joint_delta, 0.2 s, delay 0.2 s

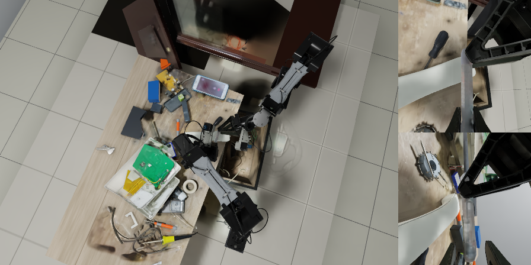R joints 72 91 30 38 36 -66, 216 -1 116, 79 52 -31, 36 2 93, 33. L joints -32 103 74 -57 41 48, 225 67 111, -30 -59 -75, -93 -1 38, 15. Camera 215 264 1153, 8 -21 -97, -94 -34 -1

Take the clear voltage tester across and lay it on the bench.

R401444562306338486501 L622392333552473678485
